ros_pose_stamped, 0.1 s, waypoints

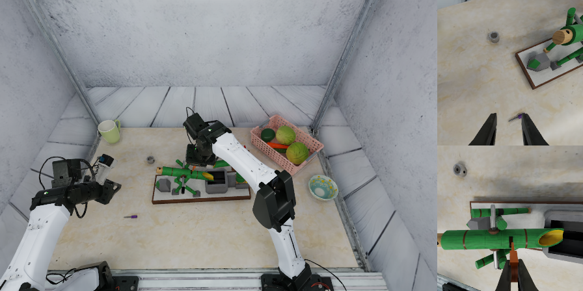R 378 20 189, 25 32 -92, 4 -95 -31, 7. L 283 297 190, 62 -25 -75, -38 -93 0, 29. Camera -127 -64 881, 65 0 -76, -1 -100 0
right_pose: {position: {x: 0.3775, y: 0.0201, z: 0.1886}, orientation: {x: -0.979, y: -0.001, z: -0.126, w: 0.161}}
right_gripper: {position: 0.0070}
left_pose: {position: {x: 0.2829, y: 0.2974, z: 0.1899}, orientation: {x: 0.917, y: -0.180, z: 0.349, w: 0.068}}
left_gripper: {position: 0.0292}

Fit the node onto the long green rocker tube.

right_pose: {position: {x: 0.3776, y: 0.0221, z: 0.1886}, orientation: {x: -0.976, y: -0.006, z: -0.139, w: 0.169}}
right_gripper: {position: 0.0000}
left_pose: {position: {x: 0.2837, y: 0.2979, z: 0.1905}, orientation: {x: 0.916, y: -0.181, z: 0.351, w: 0.071}}
left_gripper: {position: 0.0296}
